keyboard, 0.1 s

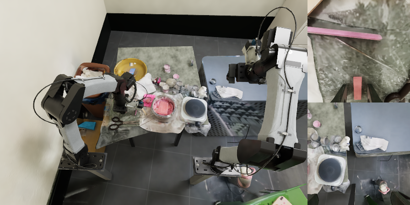R 336 515 426, 2 88 48, 100 0 -4, 92. L -166 807 440, -2 100 -1, -8 -1 -100, 28. Camera 821, 0 86 52, 100 0 0

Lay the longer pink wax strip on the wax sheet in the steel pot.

L> w1 x23
